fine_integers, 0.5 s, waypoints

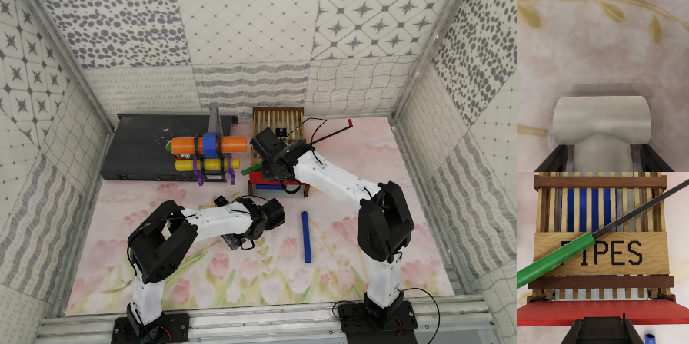R 397 -71 150, 53 -5 -85, -8 -100 0, 34. L 266 79 21, 38 33 -87, 64 -77 -1, 59. Camera -138 5 928, 57 -1 -82, -5 -100 -2
39684,-7129,14970,29915,-1238,8546,3371,26594,7852,2141,-26977,-9759,-7195,5861

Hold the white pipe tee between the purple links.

39584,-7176,13060,29924,-1267,8623,0,26601,7847,2147,-26980,-9770,-7198,5794
